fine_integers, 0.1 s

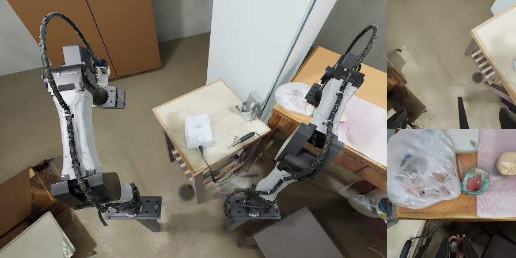R 322 -467 245, 38 -30 -88, -61 -79 1, 16. L 274 283 308, 48 3 -88, 2 -100 -3, 93. Camera -171 6 835, 54 -1 -84, 0 -100 1
32181,-46700,24534,27367,-9308,7001,1639,27425,28260,30761,-30136,-135,-7760,9318

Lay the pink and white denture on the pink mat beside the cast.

31403,-48983,24893,27641,-9732,6118,1330,27421,28256,30762,-30137,-132,-7760,9320
